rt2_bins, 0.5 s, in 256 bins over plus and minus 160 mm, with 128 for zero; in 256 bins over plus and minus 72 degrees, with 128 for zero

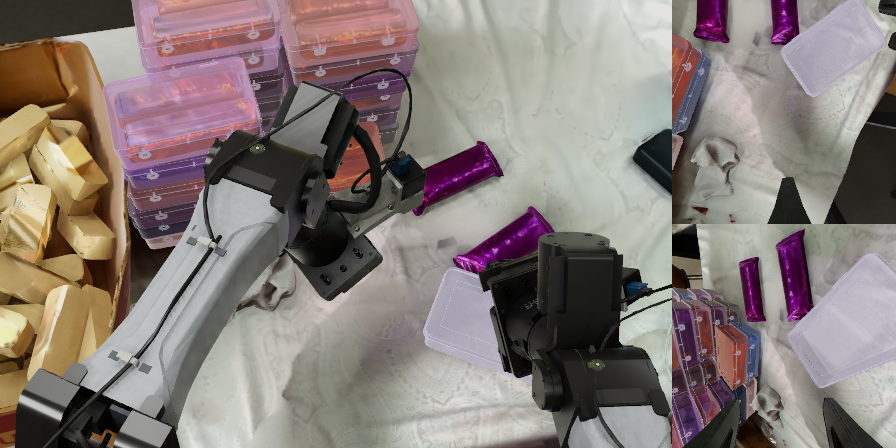R 259 -229 156, 71 -2 -71, -70 -13 -70, 61. L 309 -74 192, 10 -37 -92, -94 -35 4, 0. Camera -95 32 929, 52 -12 -84, -22 -98 0

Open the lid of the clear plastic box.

0 115 138 84 154 124 104 89 137 42 65 124 126 92 255
